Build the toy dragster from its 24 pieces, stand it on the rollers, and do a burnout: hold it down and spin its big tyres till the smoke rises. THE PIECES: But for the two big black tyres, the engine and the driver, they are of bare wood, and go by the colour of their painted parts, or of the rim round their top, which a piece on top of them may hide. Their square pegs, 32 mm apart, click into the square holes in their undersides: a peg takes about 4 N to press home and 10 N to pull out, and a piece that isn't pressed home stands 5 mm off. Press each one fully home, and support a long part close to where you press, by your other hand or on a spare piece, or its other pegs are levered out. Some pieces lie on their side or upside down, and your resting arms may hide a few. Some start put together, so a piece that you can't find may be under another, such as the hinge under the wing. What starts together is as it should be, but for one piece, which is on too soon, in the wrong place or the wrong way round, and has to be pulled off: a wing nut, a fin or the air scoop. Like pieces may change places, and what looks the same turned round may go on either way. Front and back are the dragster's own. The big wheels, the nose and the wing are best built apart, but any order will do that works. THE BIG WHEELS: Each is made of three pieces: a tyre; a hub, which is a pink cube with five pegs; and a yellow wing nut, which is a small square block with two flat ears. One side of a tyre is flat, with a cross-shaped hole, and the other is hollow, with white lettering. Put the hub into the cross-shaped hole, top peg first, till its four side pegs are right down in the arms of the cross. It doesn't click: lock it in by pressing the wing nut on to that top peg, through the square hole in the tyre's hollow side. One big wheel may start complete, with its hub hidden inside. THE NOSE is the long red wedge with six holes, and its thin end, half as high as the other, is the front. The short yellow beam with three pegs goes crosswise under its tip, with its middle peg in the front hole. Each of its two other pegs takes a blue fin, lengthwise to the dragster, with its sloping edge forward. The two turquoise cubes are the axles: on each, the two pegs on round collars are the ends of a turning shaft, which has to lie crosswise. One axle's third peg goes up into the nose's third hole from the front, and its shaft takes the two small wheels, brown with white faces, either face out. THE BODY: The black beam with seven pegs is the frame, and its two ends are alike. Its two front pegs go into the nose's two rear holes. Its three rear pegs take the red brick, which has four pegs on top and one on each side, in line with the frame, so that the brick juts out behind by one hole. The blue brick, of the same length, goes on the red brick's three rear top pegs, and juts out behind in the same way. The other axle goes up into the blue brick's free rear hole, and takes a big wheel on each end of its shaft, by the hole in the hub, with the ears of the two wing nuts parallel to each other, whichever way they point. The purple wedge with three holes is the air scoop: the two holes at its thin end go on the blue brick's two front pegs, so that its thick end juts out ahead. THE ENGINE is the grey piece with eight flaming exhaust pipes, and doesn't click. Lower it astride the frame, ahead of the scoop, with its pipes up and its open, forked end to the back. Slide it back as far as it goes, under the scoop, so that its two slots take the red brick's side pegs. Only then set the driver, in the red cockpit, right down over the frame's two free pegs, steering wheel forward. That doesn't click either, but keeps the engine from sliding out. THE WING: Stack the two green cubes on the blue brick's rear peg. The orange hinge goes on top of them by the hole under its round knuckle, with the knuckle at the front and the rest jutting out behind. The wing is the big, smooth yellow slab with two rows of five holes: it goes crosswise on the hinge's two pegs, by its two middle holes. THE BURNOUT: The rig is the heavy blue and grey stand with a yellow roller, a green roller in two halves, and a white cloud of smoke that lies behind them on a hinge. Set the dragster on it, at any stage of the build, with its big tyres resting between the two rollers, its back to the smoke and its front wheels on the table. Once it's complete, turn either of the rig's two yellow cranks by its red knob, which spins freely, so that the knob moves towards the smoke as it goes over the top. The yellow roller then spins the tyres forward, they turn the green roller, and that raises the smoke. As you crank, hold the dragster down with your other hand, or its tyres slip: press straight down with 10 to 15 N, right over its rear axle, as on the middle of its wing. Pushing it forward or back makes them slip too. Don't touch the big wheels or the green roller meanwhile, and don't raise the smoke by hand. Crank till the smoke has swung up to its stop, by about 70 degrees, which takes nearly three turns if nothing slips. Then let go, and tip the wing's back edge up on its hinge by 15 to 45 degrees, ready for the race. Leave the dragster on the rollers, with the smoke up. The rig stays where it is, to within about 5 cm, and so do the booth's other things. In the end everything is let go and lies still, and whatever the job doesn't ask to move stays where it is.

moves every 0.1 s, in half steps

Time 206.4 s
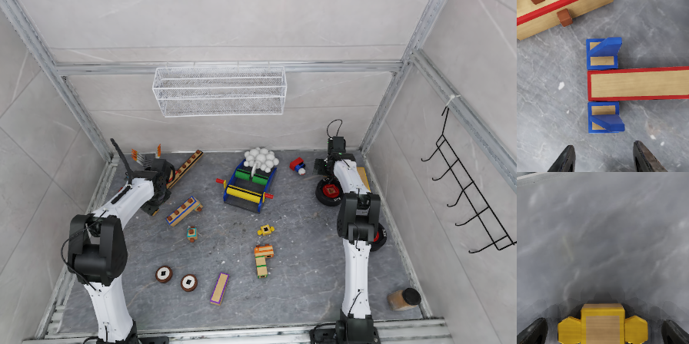C552 R579726424511587548598499478087 L407713372461589522550500586045

R496500502
hold
hold
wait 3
R498500500500498500460
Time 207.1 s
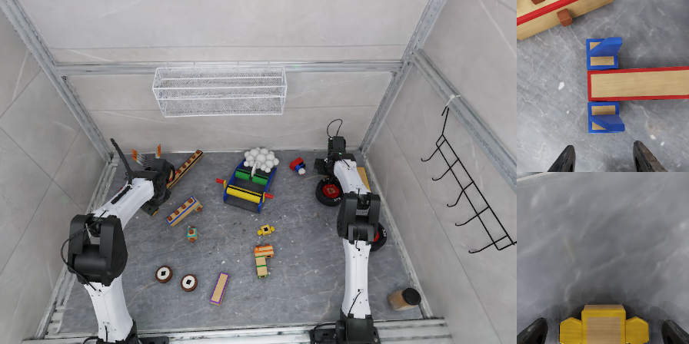C552 R578726424511587548598500479078 L407713372461589522550500586045

R498500500500498500460
R498500498500500500460
R498500498500500500460
R500500498500500500460
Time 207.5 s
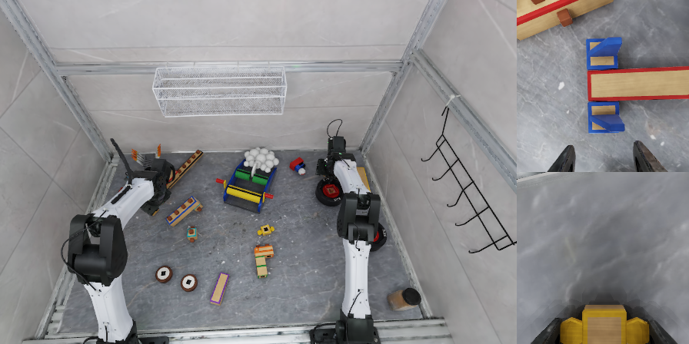C552 R578726424511587548598500479063 L407713372461589522550500586045

R498500498500500500460
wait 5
R500502496
R500502496
R498502496
R498502496
R498504496
R498502496
R498502496
R500502496
R499482484492500500490
R497462472486500499490
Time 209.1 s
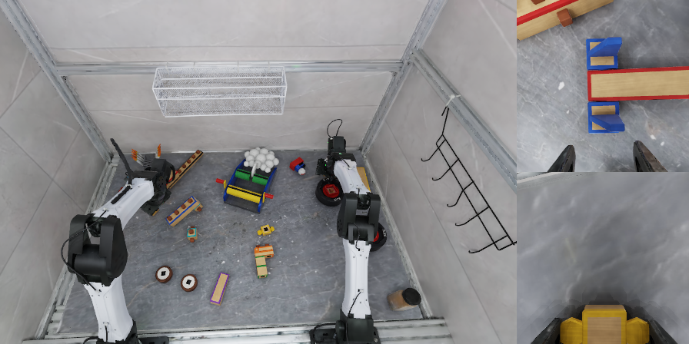C552 R578725423510587548598500479063 L407713372461589522550500586045

R497424472490500500490
R495392476496498500490
R486406451500492500490
R473416429504486500490
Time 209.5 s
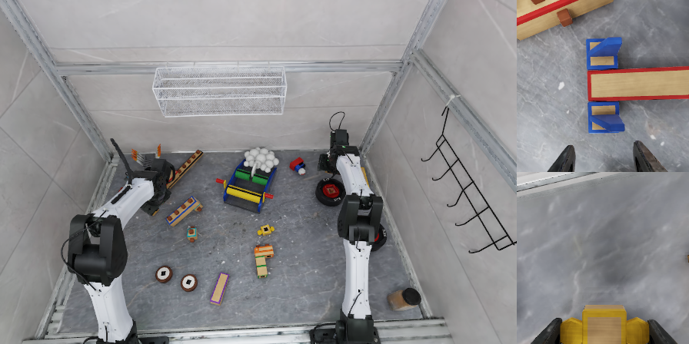C552 R578717419510589544598499480063 L407713372461589522550500586045

R473430433504486500490
R474420449514488501490
R470424455516488501490
R467438430510486502490
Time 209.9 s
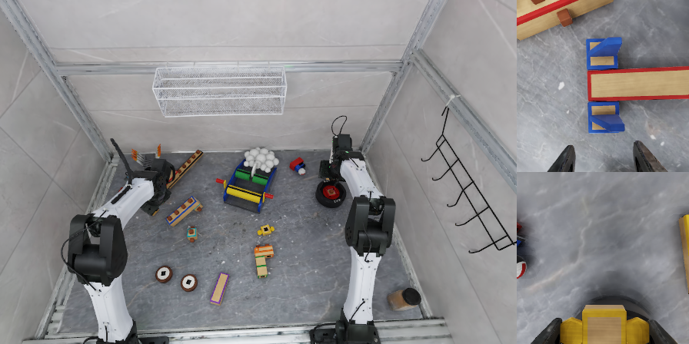C552 R575711407507589544599499485063 L407713372461589522550500586045

R474442453510488502490
R468444457512480503490
R460452450512472501490
R460466448506474500490
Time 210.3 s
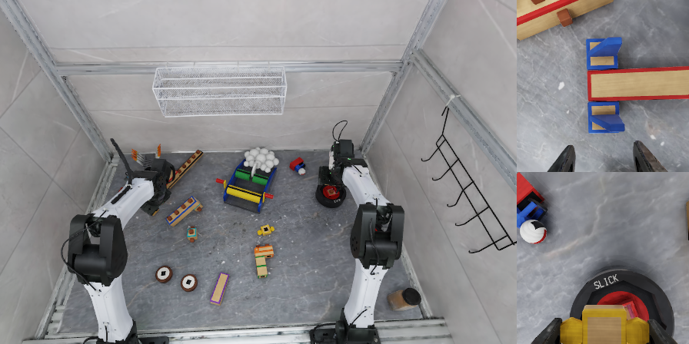C552 R571707398502589546600500494063 L407713372461589522550500586045

R450466448508466500490
R446466452512458503490
R439476437508450502490
R433476435508446502490
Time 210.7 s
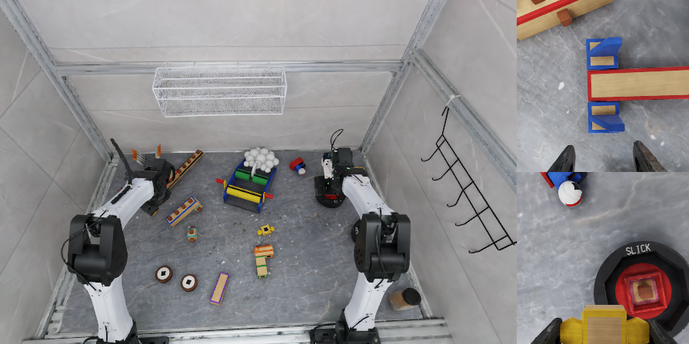C552 R564707389493589546599501513063 L407713372461589522550500586045

R431476439510444502490
R429478437510444502490
R431482433508444502490
R433482431508444502490
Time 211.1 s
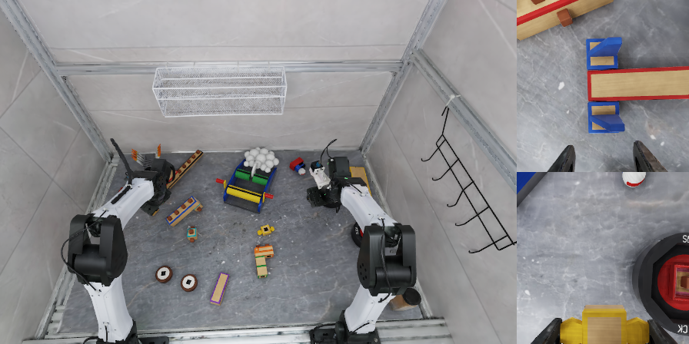C552 R555707379480588543592502538063 L407713372461589522550500586045

R433486425504444504490
R435490421502444504490
R451492438500458504490
R451498430496458504490
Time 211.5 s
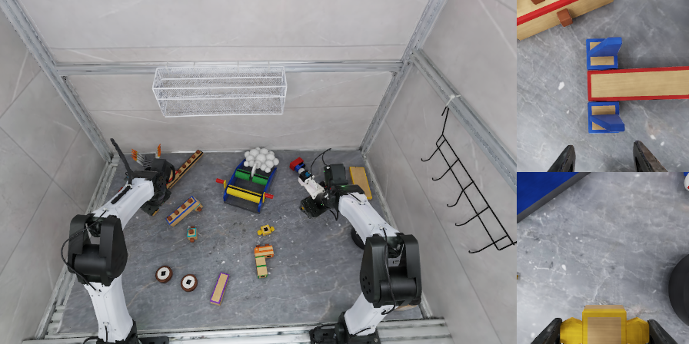C552 R547706371470587539581501559063 L407713372461589522550500586045

R449502422492456504490
R450508454496462504490
R454510494500470504490
R461512530504480504490
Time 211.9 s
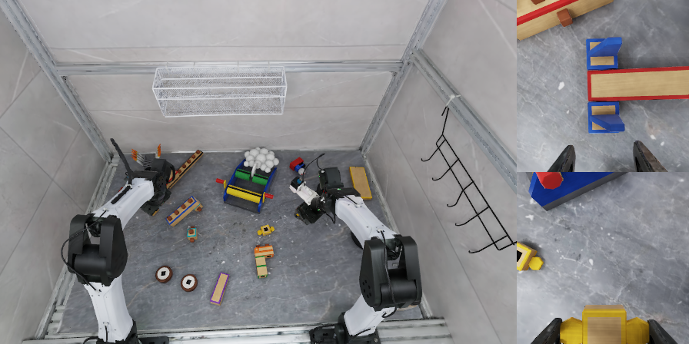C552 R541708366464587533570502571063 L407713372461589522550500586045

R462518552506484504490
R463518562506488504490
R463518564506490504490
R471518559504494504490
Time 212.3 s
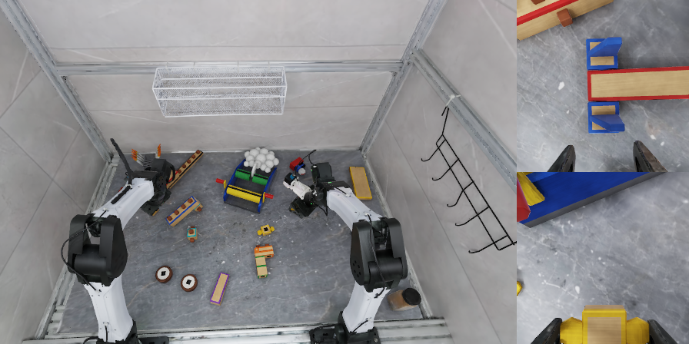C552 R538714376463587533567501574063 L407713372461589522550500586045

R480520553502498502490
R488522534
R495524520498502502490
R496516508
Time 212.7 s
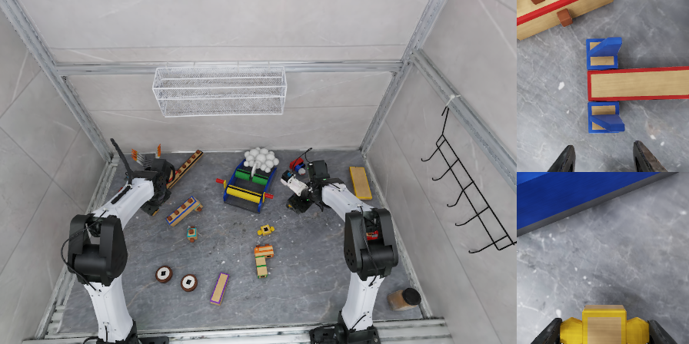C552 R536718381463587533567500574063 L407713372461589522550500586045

R498516504
R500518504
R500518502
R498522498
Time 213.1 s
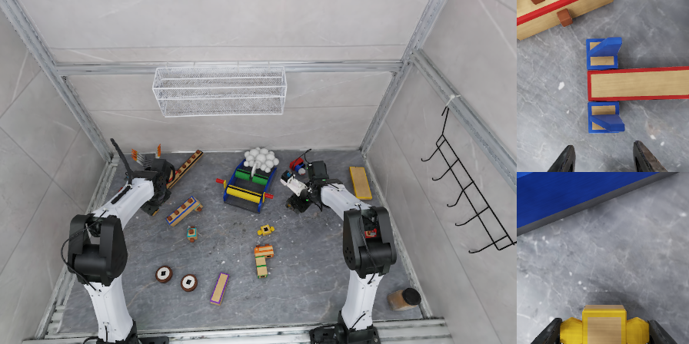C552 R536720383463586534567500574063 L407713372461589522550500586045

R498524494
R498524490
R499526488
R499530486494502500490
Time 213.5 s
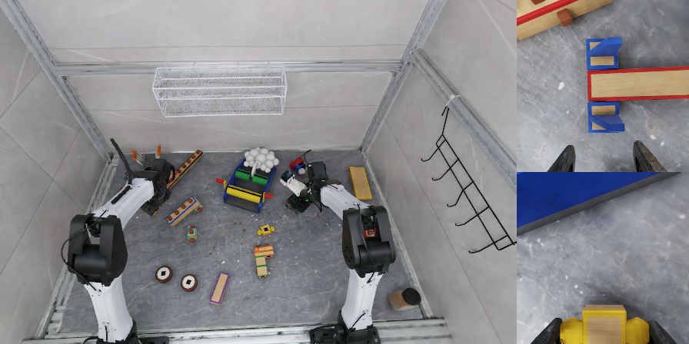C552 R536721384462586535567499574063 L407713372461589522550500586045

R499530486494502500490
R501530484492502500490
R501524486492502500490
R503520486492502500490
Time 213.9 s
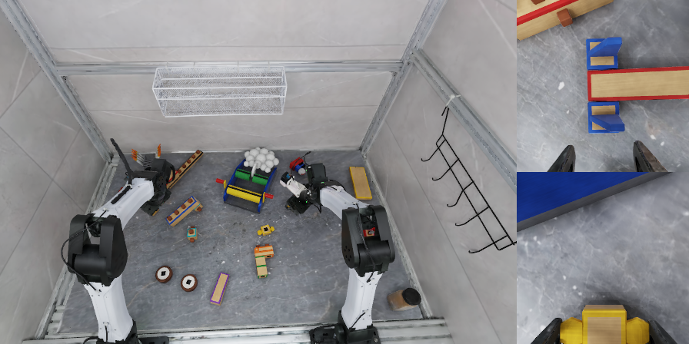C552 R536723384462586535567498574063 L407713372461589522550500586045

R501518486492502500490
R501518486492502500490
R501518486492502500490
R503518486492502500490
R503518486492502500490
R503518486492502500490
R501518484492502500490
R501518484492502500490
R501516486492502500490
R503514488494502500490
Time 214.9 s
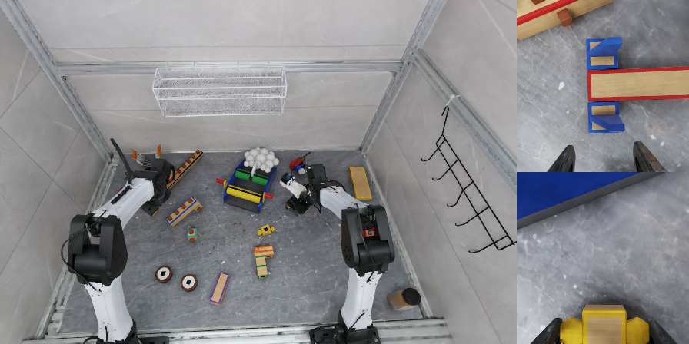C552 R536724383463586535567499574063 L407713372461589522550500586045

R500512490494502500490
R500512490494502500490
R500512490494502500490
R500512490494502500490
R502512490494502500490
R502510490494502500490
R500508490
R500506492
R500506492
R500506492
R500506492
R500506492
R500504492
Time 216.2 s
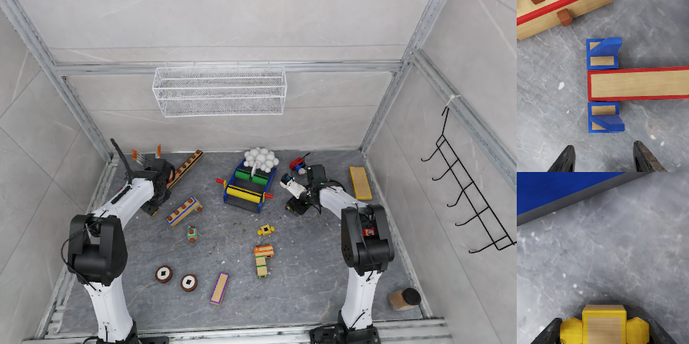C552 R536724383463586534567500574063 L407713372461589522550500586045

R500504492
R500502494
R500502494
R500502496
R500502496
R500502496
R500502496
R500502496
R500502496
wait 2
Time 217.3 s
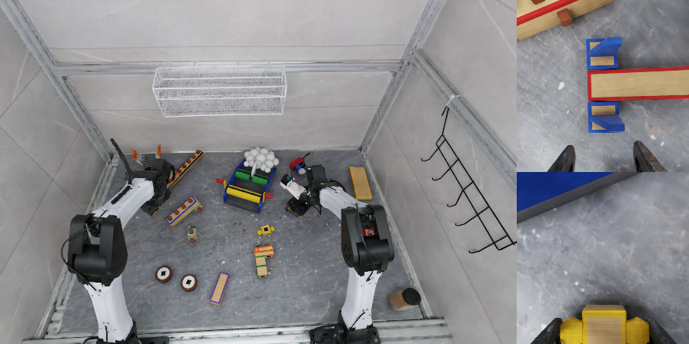C552 R536725382463587533567501574063 L407713372461589522550500586045

hold
hold
hold
R500500500500500500516
R500500500500500500516
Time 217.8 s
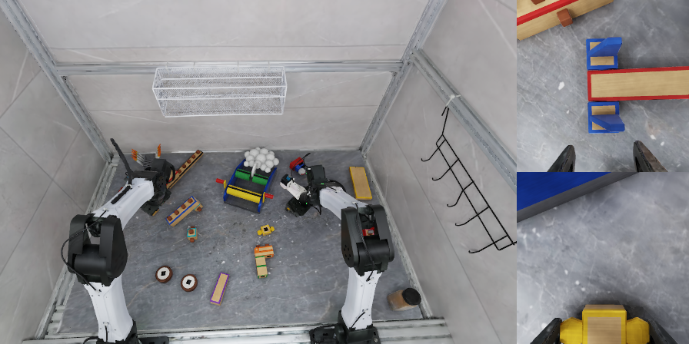C552 R536725382463587533567501574070 L407713372461589522550500586045

R500500500500500500514
hold
hold
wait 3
R515478485496502500500
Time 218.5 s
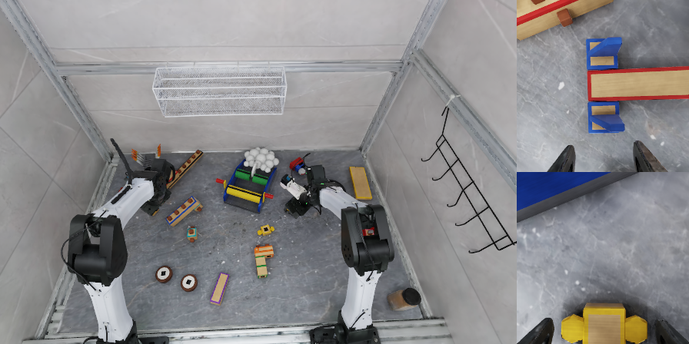C552 R537725382463587532567501574077 L407713372461589522550500586045

R531458469492504500500
R539430470496504498500
R541398480502502496500
R526406493503500488507
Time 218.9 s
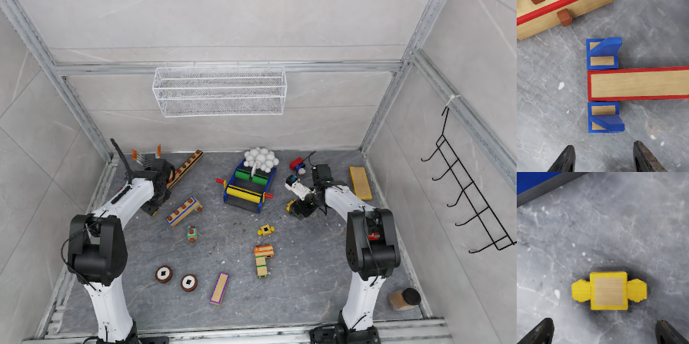C552 R541720377465590528570505572079 L407713372461589522550500586045

R512432503497498482507
R506456506493498478500
R502476500487498475500
R494486500481498475500
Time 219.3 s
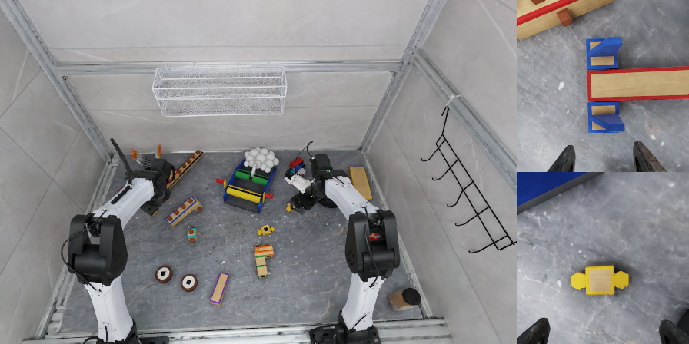C552 R542713378474593525570500572083 L407713372461589522550500586045

R492486504477498477500
R492480506481498479500
R492476504483496481500
R496486496485498485500
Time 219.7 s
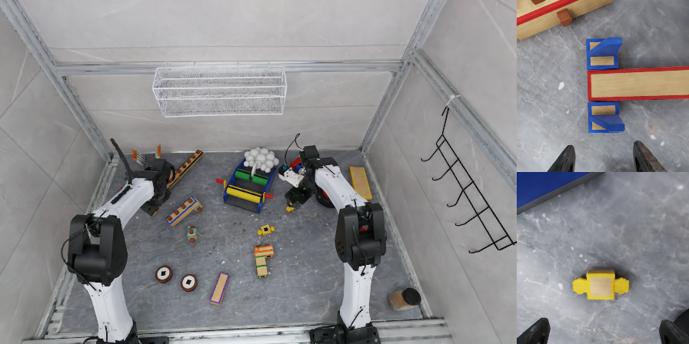C552 R539712381482597516568500573083 L407713372461589522550500586045

R498494496487498487500
R502504492490500490500
R502506496494500494500
R500506500
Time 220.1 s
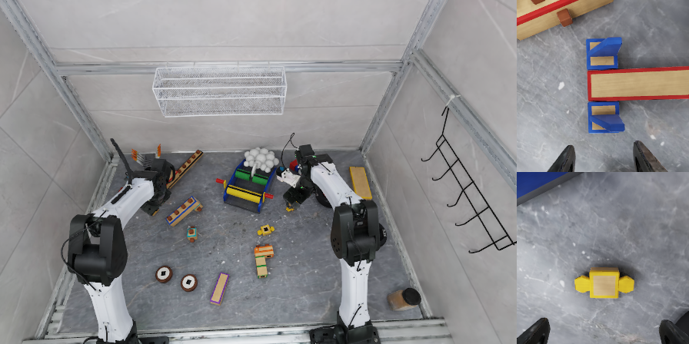C552 R539713380487598511568501574083 L407713372461589522550500586045

R500508504
R498510506
R498508504
R498506504
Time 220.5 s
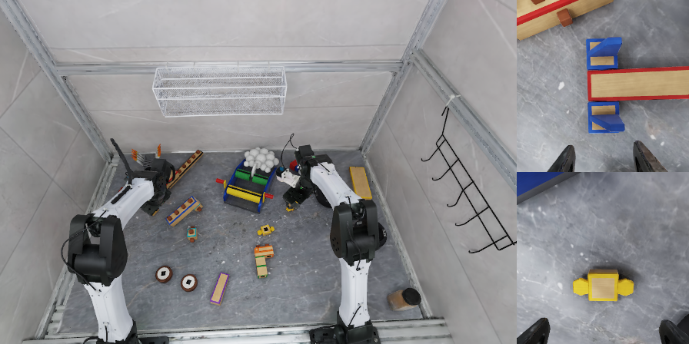C552 R539714380487598511568501574083 L407713372461589522550500586045

R498504502
hold
R498504500
hold
R500504500
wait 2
R496516500
R494528500500502498500
R492538502
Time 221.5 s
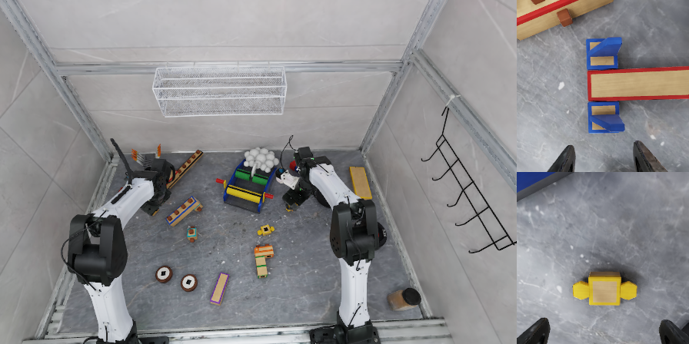C552 R538717380487599511568501573083 L407713372461589522550500586045

R492538506
R496526508
R498520510
R498516508
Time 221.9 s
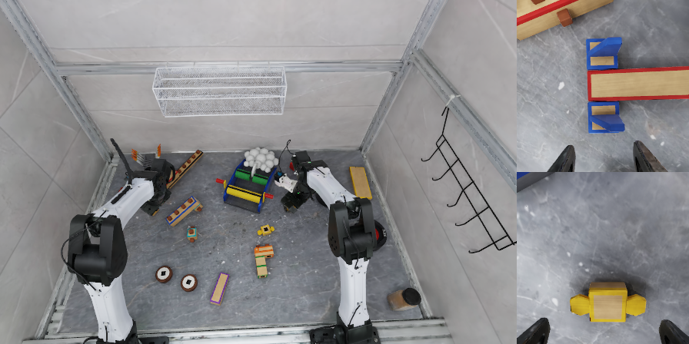C552 R538721380488599511568501573083 L407713372461589522550500586045

R496516508
R496520506
R496520506
R496518504
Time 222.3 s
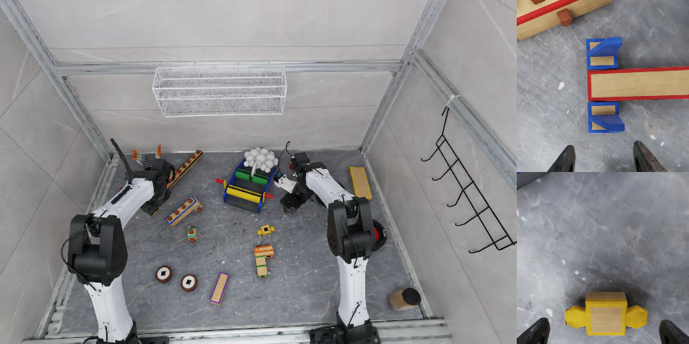C552 R537724381487599511568500573083 L407713372461589522550500586045

R498516504
R498510504
R498506502
R498504500
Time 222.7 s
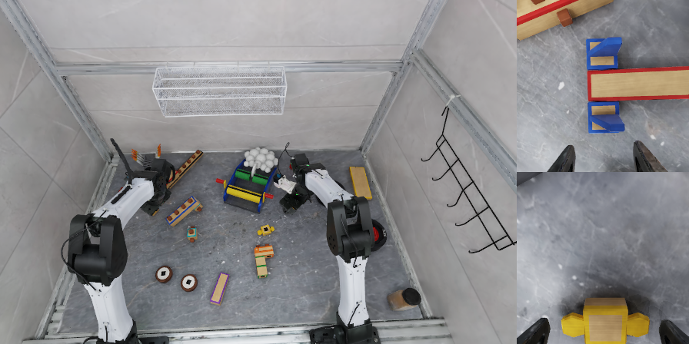C552 R537725381487599511568500573083 L407713372461589522550500586045

hold
hold
hold
R500500500500500500460
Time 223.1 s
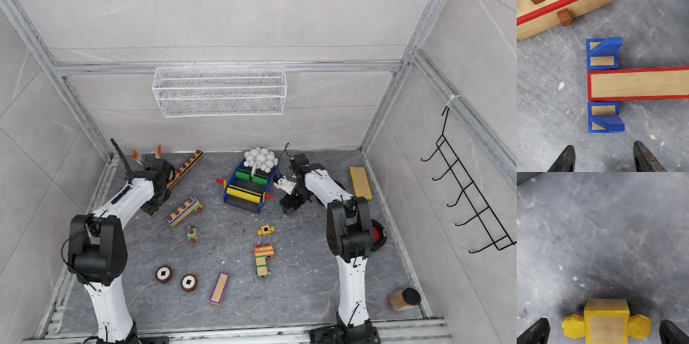C552 R537726381488599512568500573074 L407713372461589522550500586045

R500500500500500500460
R500500500500500500460
R500500500500500500460
R500500500500500500460
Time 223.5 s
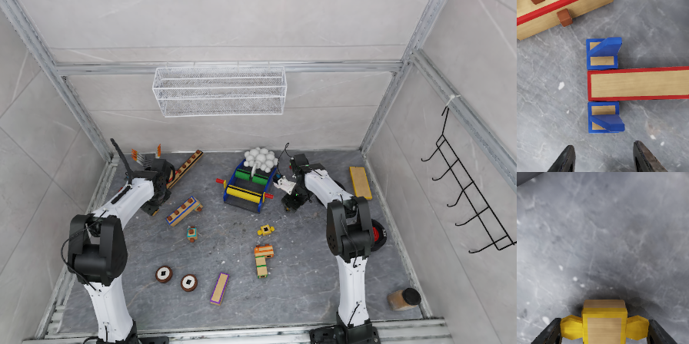C552 R537726381488599512568500573063 L407713372461589522550500586045

R500500500500500500460
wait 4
R502460494
R503418488498500500490
R520390495498506500490
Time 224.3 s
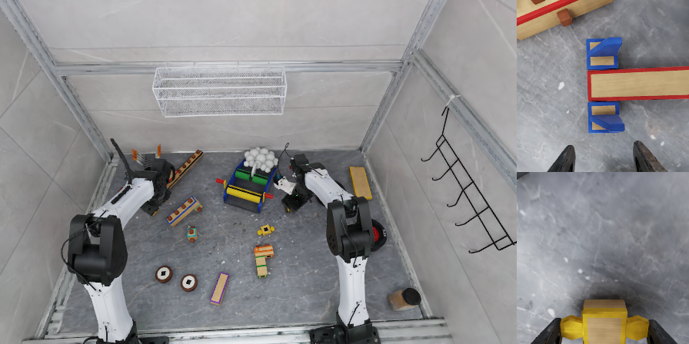C552 R537725380488599509568502573063 L407713372461589522550500586045

R536368510504512500490
R559386517502520500490
R583410514498528500490
R592430512496532500490
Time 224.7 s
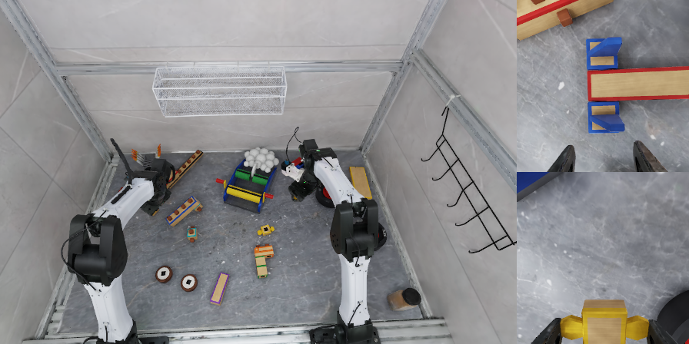C552 R544709384489599512575501566063 L407713372461589522550500586045

R590448512496534500490
R583462514494532500490
R583470518494532500490
R561478513496524500490
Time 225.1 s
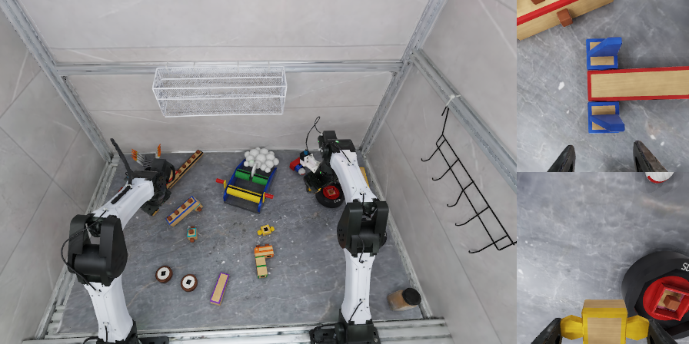C552 R558704388491599513585501553063 L407713372461589522550500586045

R566482511496526500490
R569486513498528500490
R567486519500526500490
R569494523502526500490
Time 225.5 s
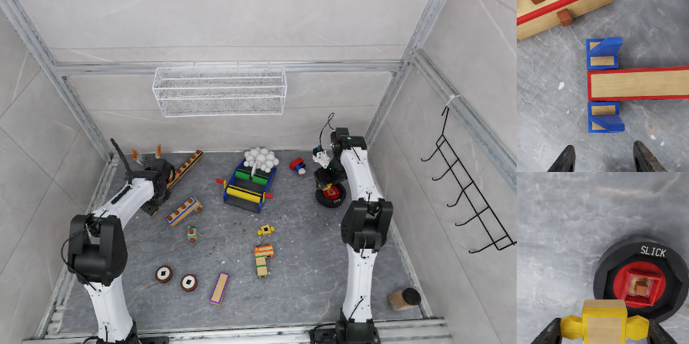C552 R567704391493599513591501541063 L407713372461589522550500586045

R561498527502524500490
R541498522504518500490
R531502519504514500490
R525504515504512500490
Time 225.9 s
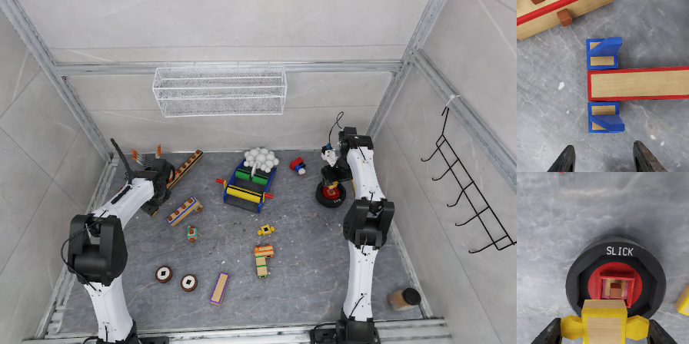C552 R573706394494599514594501533063 L407713372461589522550500586045

R523504517504510498490
R521508517506508498490
R517504515506506498490
R514502511508504498490
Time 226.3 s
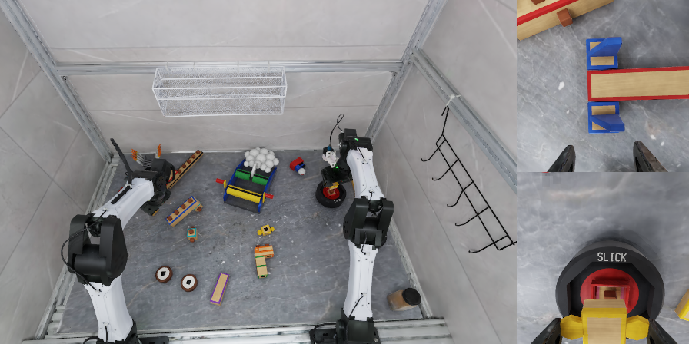C552 R575709396495599514595501530063 L407713372461589522550500586045

R514504507506502500490
R512504505506502500490
R512482511510502498490
R512478511510502498490
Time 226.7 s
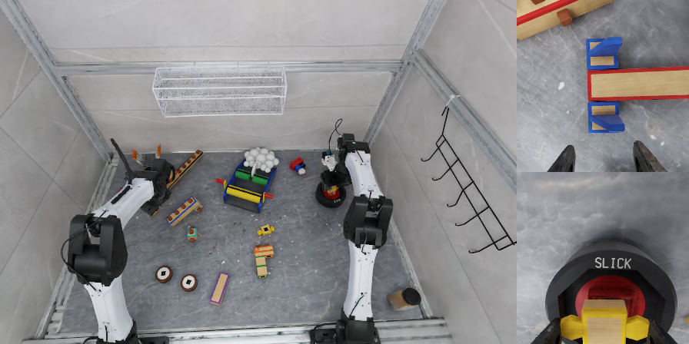C552 R575714395495599512595502530063 L407713372461589522550500586045

R512474511510502498490
R510474506510502500490
R510474504508502500490
R510470504508502500490
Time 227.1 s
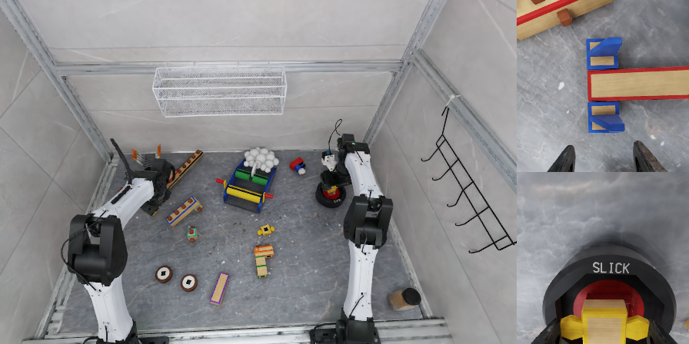C552 R575715396495599513595501530063 L407713372461589522550500586045

R510468504508502500490
R510468504508502500490
R510468504508502500490
R510468504508502500490
R510468504508502500490
R508468504508502500490
R504470504508500500490
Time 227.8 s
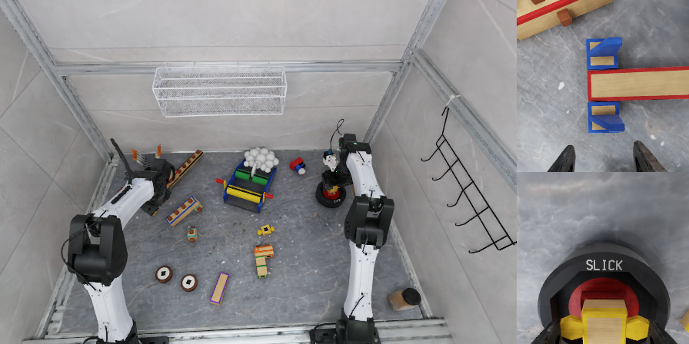C552 R576714396495599513596501529063 L407713372461589522550500586045

R500472504506500500490
R498480504
R498484502
R498484502
R498484502
R498484502
R498484502
R498484502
R498484502
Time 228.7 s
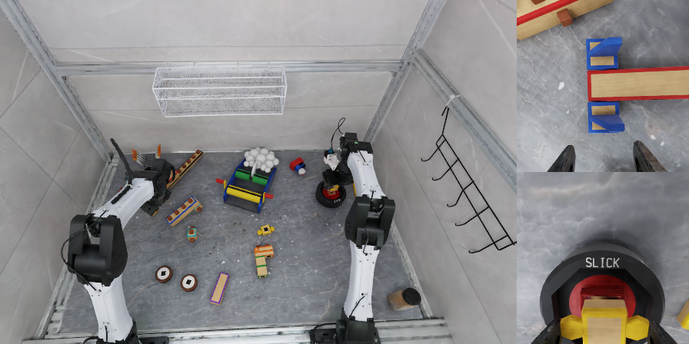C552 R577713396495599514596501529063 L407713372461589522550500586045

R498486502
R498488502
R498490502
R498494502
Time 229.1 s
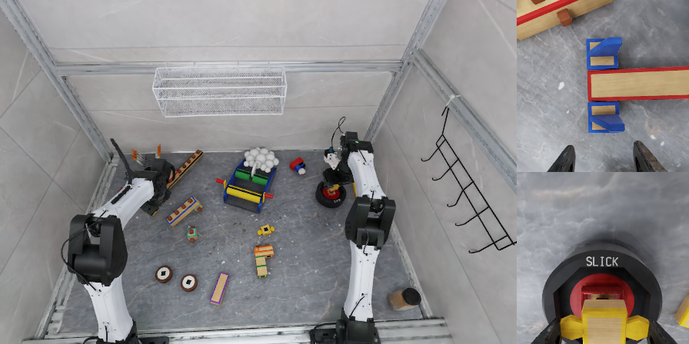C552 R577712396495599515596500529063 L407713372461589522550500586045

R498494502
R498496502
hold
hold
